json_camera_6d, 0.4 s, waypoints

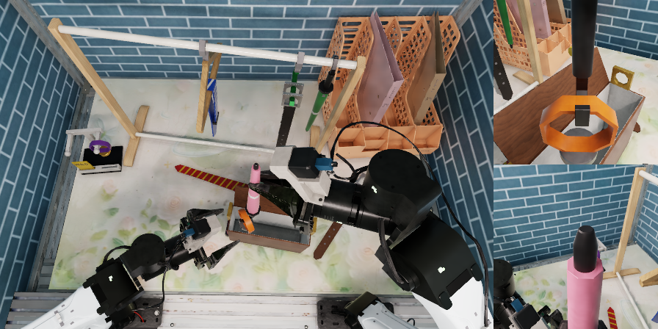R 17 26 458, -93 -20 31, 31 -88 36, 14. L -44 138 676, 86 -33 39, 47 82 -33, 75. Camera 922, 0 -38 -92
{"right": {"position": [0.017, 0.026, 0.458], "rotation": [-0.196, -0.433, -0.880, 0.314, -0.878, 0.362], "gripper": 0.014}, "left": {"position": [-0.044, 0.138, 0.676], "rotation": [0.211, -0.473, -0.856, 0.472, 0.816, -0.335], "gripper": 0.075}}

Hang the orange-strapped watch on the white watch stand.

{"right": {"position": [0.017, 0.026, 0.459], "rotation": [-0.198, -0.435, -0.878, 0.315, -0.877, 0.363], "gripper": 0.000}, "left": {"position": [-0.005, 0.125, 0.695], "rotation": [0.225, -0.476, -0.850, 0.461, 0.821, -0.337], "gripper": 0.076}}
